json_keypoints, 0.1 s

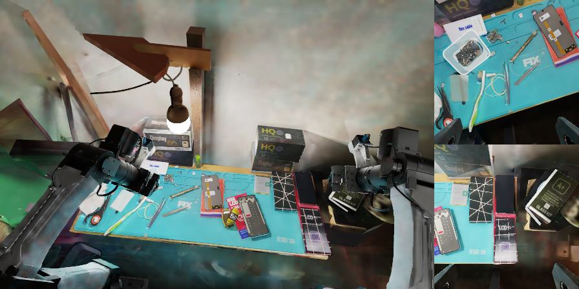R 279 -355 310, 49 -1 -87, 1 -100 2, 95. L 256 243 241, 39 -13 -91, -30 -95 0, 95. Camera -110 -3 846, 67 4 -74, 10 -99 3
{"right": {"points": [220.4, -354.0, 414.6, 278.1, -297.6, 308.9, 279.7, -412.2, 310.8]}, "left": {"points": [209.3, 257.5, 350.8, 238.9, 187.8, 241.5, 273.3, 297.2, 241.2]}}

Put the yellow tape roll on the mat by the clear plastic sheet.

{"left": {"points": [214.9, 193.8, 313.5, 237.0, 121.6, 204.0, 285.6, 225.4, 205.4]}}
